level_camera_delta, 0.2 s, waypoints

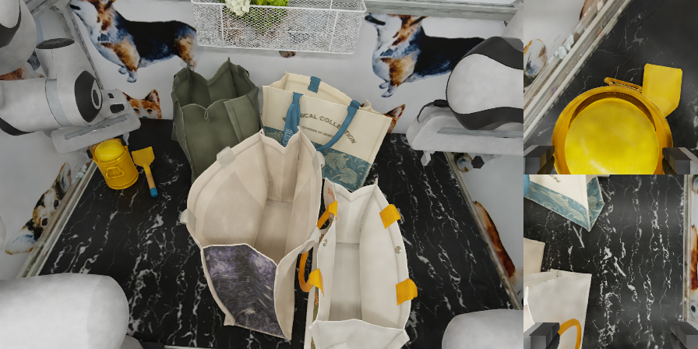R 361 401 378, 0 100 -1, 100 0 -5, 78. L -393 588 576, 0 100 -1, 83 1 55, 78. Camera 717, 2 77 64, 100 -3 0

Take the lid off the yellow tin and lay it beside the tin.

L500502502502502500496
